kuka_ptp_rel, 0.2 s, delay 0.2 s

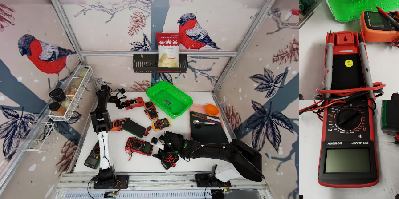R joints 59 88 39 4 -11 -11, 174 37 66, 19 68 -70, 96 -28 -1, 89. L joints 11 153 142 -66 58 74, 558 268 89, 26 -80 -54, -94 -33 4, 89. Camera -91 91 887, 64 -2 -77, -1 -100 1

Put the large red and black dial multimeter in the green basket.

R: PTP_REL {A1 0.45, A2 3.05, A3 0.53, A4 2.58, A5 0.49, A6 0.11}
